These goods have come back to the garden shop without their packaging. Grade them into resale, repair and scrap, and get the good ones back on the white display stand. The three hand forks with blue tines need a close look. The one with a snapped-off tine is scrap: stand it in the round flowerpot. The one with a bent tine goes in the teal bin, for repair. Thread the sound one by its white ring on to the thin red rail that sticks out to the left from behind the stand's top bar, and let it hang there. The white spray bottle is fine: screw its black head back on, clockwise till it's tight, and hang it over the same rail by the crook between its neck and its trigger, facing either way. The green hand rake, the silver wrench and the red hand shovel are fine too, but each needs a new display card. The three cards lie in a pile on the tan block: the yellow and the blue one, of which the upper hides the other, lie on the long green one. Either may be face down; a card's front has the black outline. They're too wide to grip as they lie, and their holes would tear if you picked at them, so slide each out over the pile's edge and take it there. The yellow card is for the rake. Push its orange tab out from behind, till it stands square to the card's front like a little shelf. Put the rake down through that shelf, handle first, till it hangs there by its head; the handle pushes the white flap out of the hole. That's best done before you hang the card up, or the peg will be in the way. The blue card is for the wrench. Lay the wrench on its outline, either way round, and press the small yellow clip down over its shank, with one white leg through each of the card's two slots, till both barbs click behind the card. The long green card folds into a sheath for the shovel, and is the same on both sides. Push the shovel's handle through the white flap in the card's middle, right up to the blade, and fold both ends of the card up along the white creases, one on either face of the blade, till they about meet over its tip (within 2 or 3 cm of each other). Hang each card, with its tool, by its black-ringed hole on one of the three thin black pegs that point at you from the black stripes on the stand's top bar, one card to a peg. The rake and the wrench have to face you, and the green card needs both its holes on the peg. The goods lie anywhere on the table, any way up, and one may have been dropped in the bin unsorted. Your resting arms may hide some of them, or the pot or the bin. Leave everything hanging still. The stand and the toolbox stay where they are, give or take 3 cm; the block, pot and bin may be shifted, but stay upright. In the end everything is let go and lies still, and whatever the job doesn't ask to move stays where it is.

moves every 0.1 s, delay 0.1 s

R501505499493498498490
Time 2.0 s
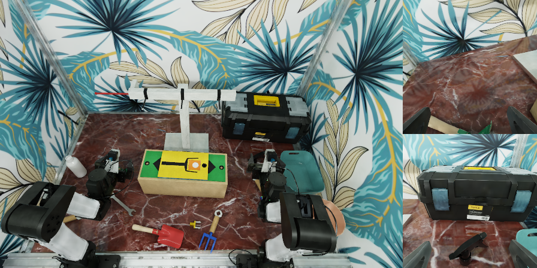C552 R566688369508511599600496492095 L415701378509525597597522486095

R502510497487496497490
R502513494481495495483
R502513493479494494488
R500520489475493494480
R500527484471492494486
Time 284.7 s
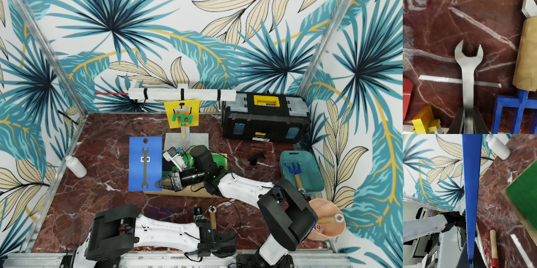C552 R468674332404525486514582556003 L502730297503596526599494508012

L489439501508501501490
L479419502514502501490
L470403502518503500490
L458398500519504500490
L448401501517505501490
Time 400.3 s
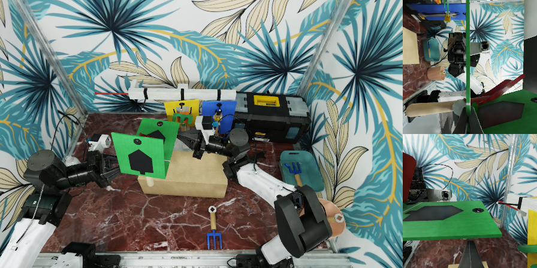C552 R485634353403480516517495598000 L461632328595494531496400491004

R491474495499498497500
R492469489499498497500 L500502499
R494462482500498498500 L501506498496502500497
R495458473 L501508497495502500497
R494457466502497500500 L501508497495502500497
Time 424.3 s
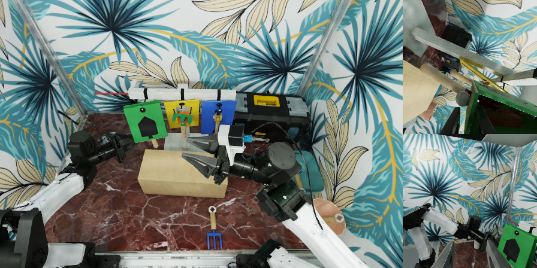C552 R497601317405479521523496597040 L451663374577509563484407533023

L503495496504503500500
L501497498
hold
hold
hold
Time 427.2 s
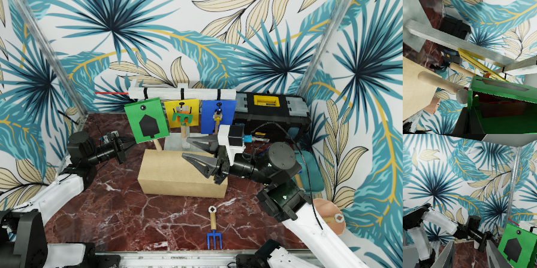C552 R497601317405479521523496597040 L452662371581506559486406529005

L498501503
L498501503
L498502503
L498502502
L497503505502499501496
L496504507504499501496
L496505509506499501496
L495506509507499501496
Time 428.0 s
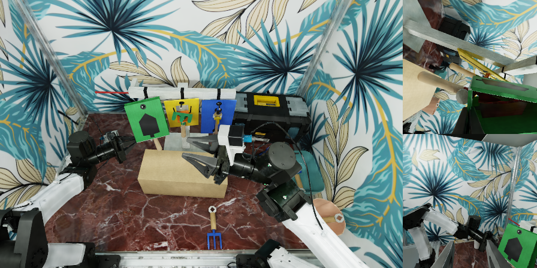C552 R497601317405479521523496597040 L452661372580505559485405529005

L495506508508499501496
L496507507509500501496
L496508506509500502496
L497508504510501502496
L499507500508502502496
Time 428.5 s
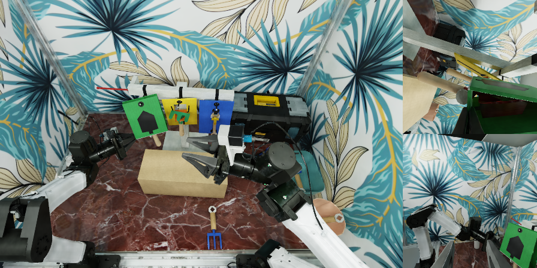C552 R497601317405479521523496597040 L451662377579501561484404522005

L499506497507502502496
L500505495505502502496
L500505494504502502496
L500505494504502502496
L500505494504502502496
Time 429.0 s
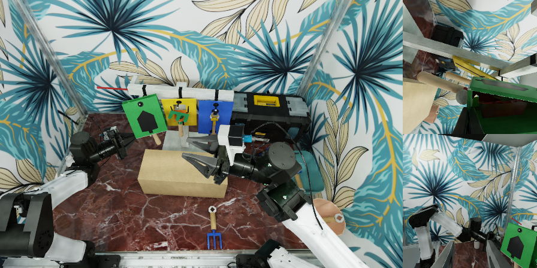C552 R497601317405479521523496597040 L450663378579499562483403519004

L500505494503502502496
L502505495502503502497
L503506495501503502497
L504506495501503502497
L504506495500503502497
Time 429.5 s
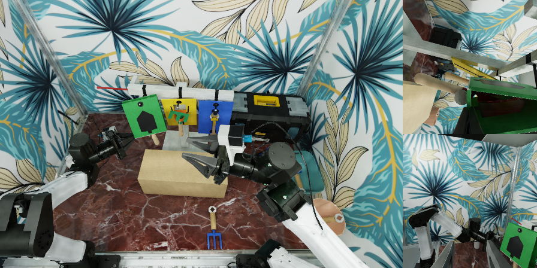C552 R497601317405479521523496597040 L449662378578497563483403516004

L504506495500503502497
L504506495500504502497
L503506496499506502497
L502505497499508502497
L502505498499510501497
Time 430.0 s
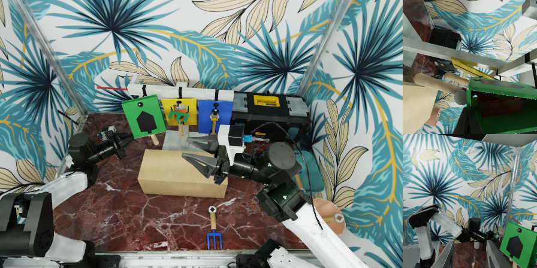C552 R497601317405479521523496597040 L449662378578497563484402514003

L502505498498512501497
L502505498497513500497
L503504497496513500497
L503504497496513500497
L503504496495513500497
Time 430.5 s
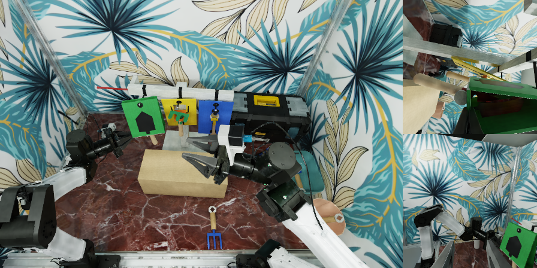C552 R497601317405479521523496597040 L447663379583497556487402513003

L503504496496514499497
L503504496496514499497
L503504496496514499497
L503503496496514500497
L504503495495511500497
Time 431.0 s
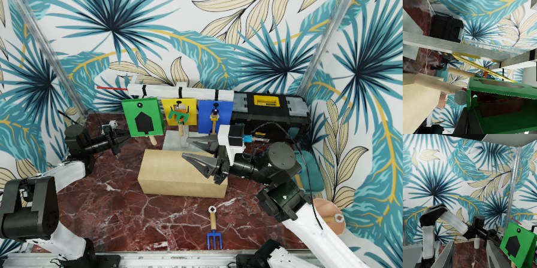C552 R497601317405479521523496597040 L446663379589497546489402515003

L505503494495509499497
L505503493496507499497
L505503494496506499497
L505503495496505499497
L504503497497504499497
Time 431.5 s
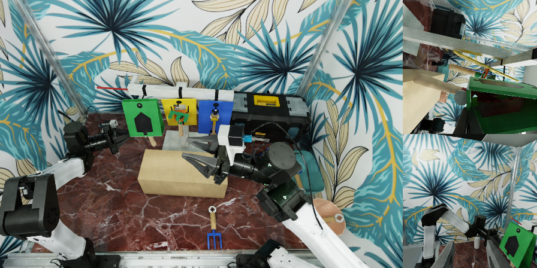C552 R497601317405479521523496597040 L446663379591498542490402517003

L504503497497503499497
L503503497498503499497
L503503497498502499497
L503503498
L503503498
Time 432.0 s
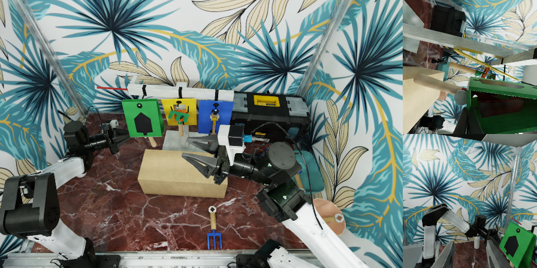C552 R497601317405479521523496597040 L446663378592498540490402518003

L503503499
L502503499
L502502499
L502502499
L502502499
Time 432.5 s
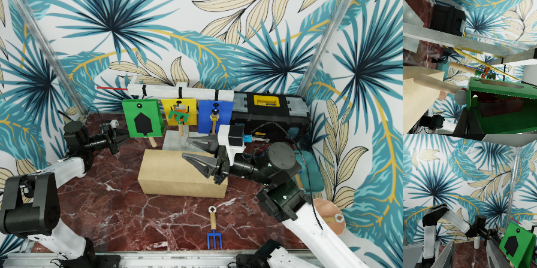C552 R497601317405479521523496597040 L446663378592497540489402518003

L502502499
L502502499
L501502499
L501502499
L501502499
L501501499
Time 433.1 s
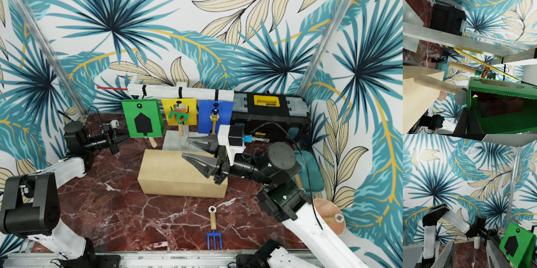C552 R497601317405479521523496597040 L446663378592497540489402518003

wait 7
L501500500
L501499502
L501499504
L501499506
L501499507
L501499508
L501499507
L501499505
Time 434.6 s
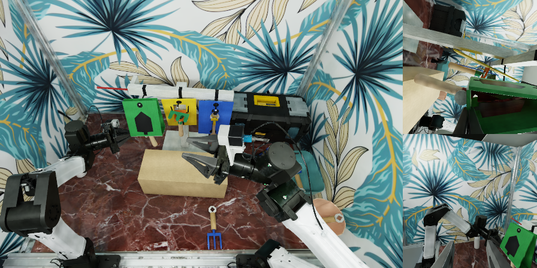C552 R497601317405479521523496597040 L447663379592497539489402518003

L501499504
L501499503
L501499503
L501499503
L501499503
L501499503
L501499503
L501499503
L501499503
L501499503
L501499503
L500498503
L500497503
L500496503
L499495503
L499495503
L500495503
L499495503
L499495503
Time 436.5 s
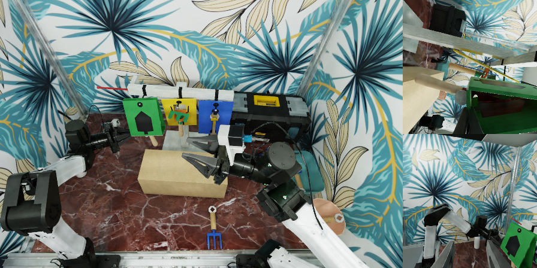C552 R497601317405479521523496597040 L447663379592497539489402519003

L499495503
L499495503
L499496502
L499496502
L499496502
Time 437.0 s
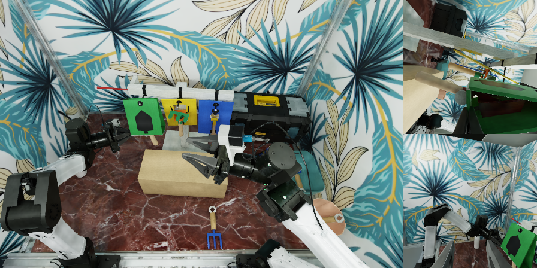C552 R497601317405479521523496597040 L447663380592498539489403521003

L499496502
L499497501
L499497501
L499497501
L499497501
L499497501
L499497501
L499497501
L499497501
L499497501
L499497501
L500497503
L500497506
L500497508
L500498509
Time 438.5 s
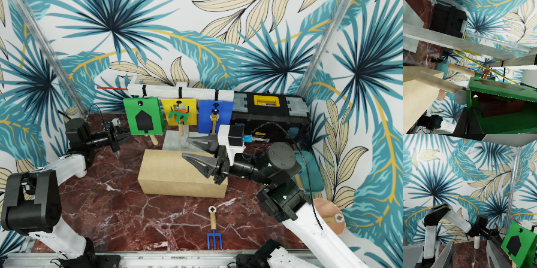C552 R497601317405479521523496597040 L447663381592498539489403521003

L500498509
L500499509
L500499507
L500498505
L500498503
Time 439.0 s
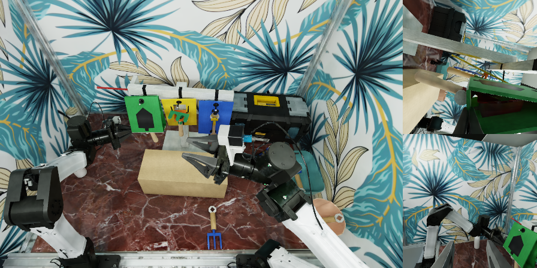C552 R497601317405479521523496597040 L447663383592498539490403520003

L500498502
L500498502
L500498502
L500498502
L500498502
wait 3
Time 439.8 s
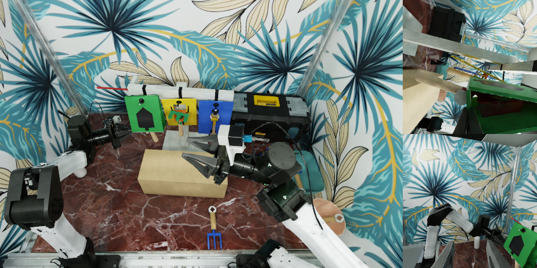C552 R497601317405479521523496597040 L447663384592498539490403520003

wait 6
L500500500
L500502500
L500502500
L500502500
L500502500
L500502500
L500502499
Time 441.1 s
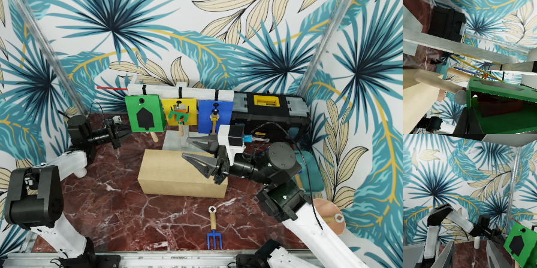C552 R497601317405479521523496597040 L447663384592498539489403520003

L500502499
L500502499
L500502499
L500502499
L500502499
L500502499
L500502499
L500502499
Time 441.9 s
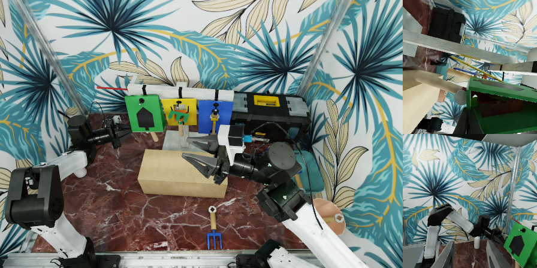C552 R497601317405479521523496597040 L447663384592498539489402519003

L500502499499500500521
L500502499499500500521
L499502499499500500516
L495502500
L495501501
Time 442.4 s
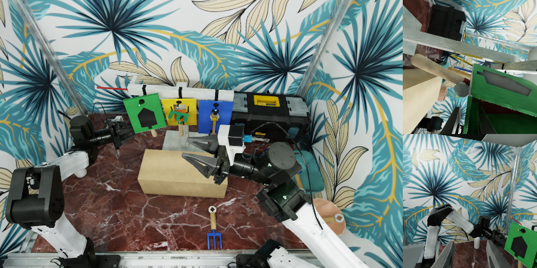C552 R497601317405479521523496597040 L449663383593498538490402519023

L495500501
L495500501
L496500501
L498500500
hold
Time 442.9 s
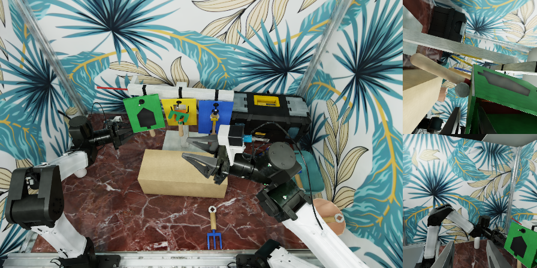C552 R497601317405479521523496597040 L448663384592498539489403520023

hold
hold
hold
L492499497
L485498494
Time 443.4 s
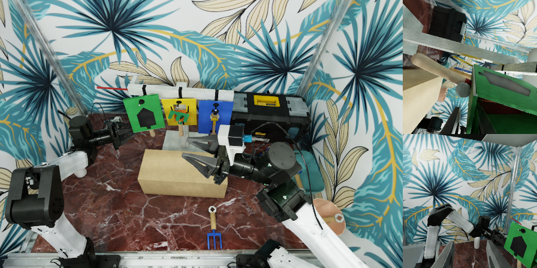C552 R497601317405479521523496597040 L448664384592498539489403520023

L479498491
L478497488
L477495486
L474496485
L475507492497501500500
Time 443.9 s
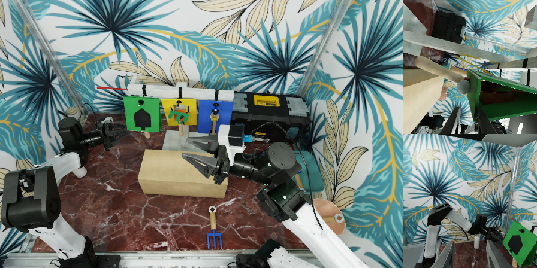C552 R497601317405479521523496597040 L438664382591498540489402519024

L480514498496501500500
L487526509494502501490
L490537519493501501490
L500547526493502503489
L511552526494503506494
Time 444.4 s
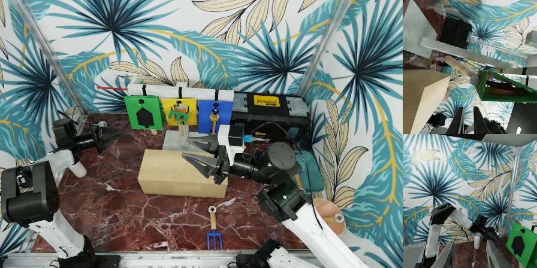C552 R497601317405479521523496597040 L430672385591501541490404525013

L527555529498505512489
L541558531502507518492
L543565529505510524500
L537572526506510529500
L526569519507511530500
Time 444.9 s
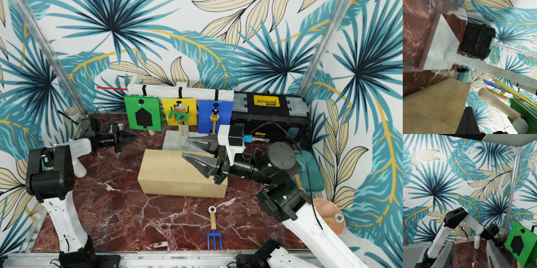C552 R497601317405479521523496597040 L442694396593517533508404526000

L520565511507512530500
L520556503506515528500
L522550498506517527500
L523542494504514520500
L522536491501511514500
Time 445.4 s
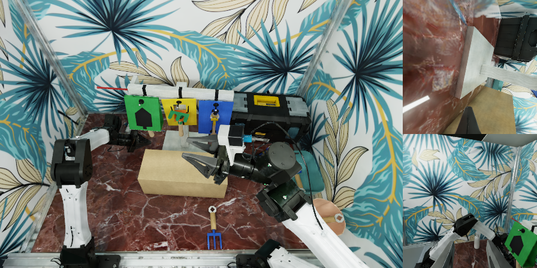C552 R497601317405479521523496597040 L449716401587544522543410511000

L518531492499506508500
L516526496499503505500
L511518500499501503500
L507513500
L505511499
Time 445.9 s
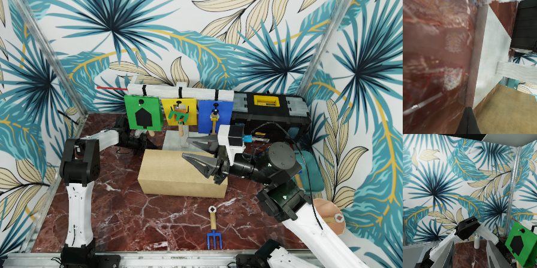C552 R497601317405479521523496597040 L455724399584551516551414505000

L505511498
L505511497497500501500
L505511497497500501500
L504510497497500500500
L502506498
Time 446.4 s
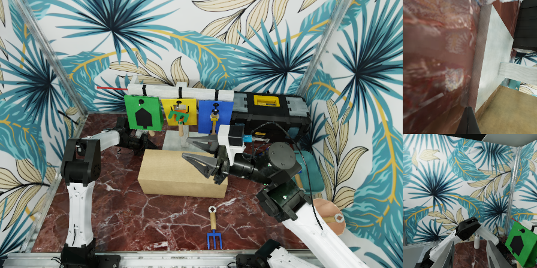C552 R497601317405479521523496597040 L455725399584552516552415506000

L500503499
L500500500
hold
hold
hold
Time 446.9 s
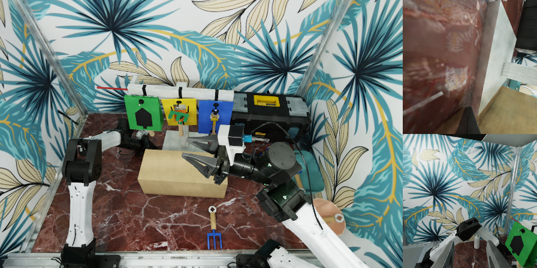C552 R497601317405479521523496597040 L456727399584552515552415507000

L504499499
L508499499
L510499498
L511498499
L509497499
L507495500
L506495499
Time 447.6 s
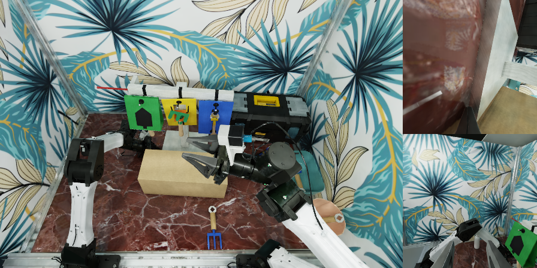C552 R497601317405479521523496597040 L459728398585551514551414508000

L508495498
L510495497
L511495496
L511495496
L511495496
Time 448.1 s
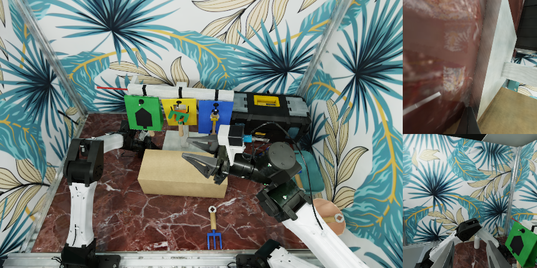C552 R497601317405479521523496597040 L459728398585551516550414509000

L511495496
L511495496
L511495496
L510495496
L510495496
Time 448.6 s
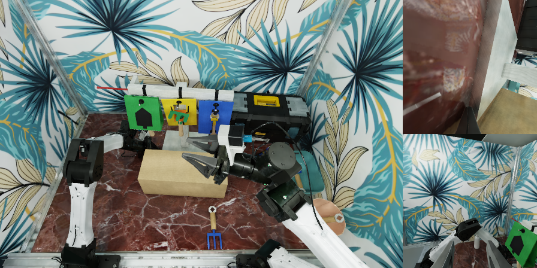C552 R497601317405479521523496597040 L459728398584552517551414509000

L510495497
L510495497
L510495497
L510495496
L510495496
L510495496
L512494496
L513493495
L515492495
L517491494
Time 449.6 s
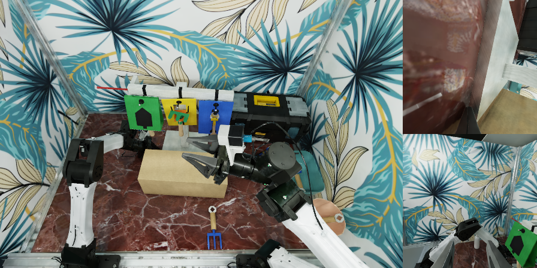C552 R497601317405479521523496597040 L459728398583553517552415509000

L518489493501503498500
L519488493501503498500
L519488493501504497500
L519488493501505496500
L519488493501505496500
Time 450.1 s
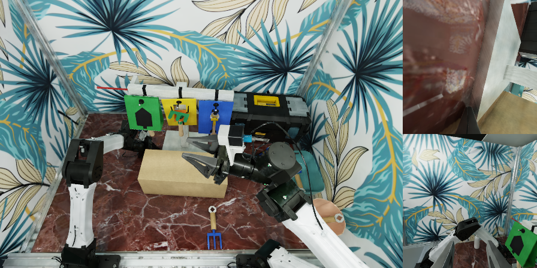C552 R497601317405479521523496597040 L459728398581555519554417511000

L520488493501505496500
L519488493501505496500
L519488493501505496500
L519488493501506496500
L519488493501506495500
L519488493501506495500
L519488493501505496500
L520488493501506495500
L519488493501506495500
L519488493501506495500
L500500500500500500500
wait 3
L497496500
L492493500
L485487501
L477482501
L469475503501499500514
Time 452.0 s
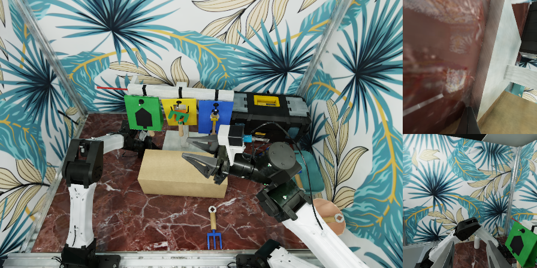C552 R497601317405479521523496597040 L459728397581556518555417511000

L463467506502498499505
L457453509504490499506
L456442511506484499500
L455423512510476497515
L452412516513469496512
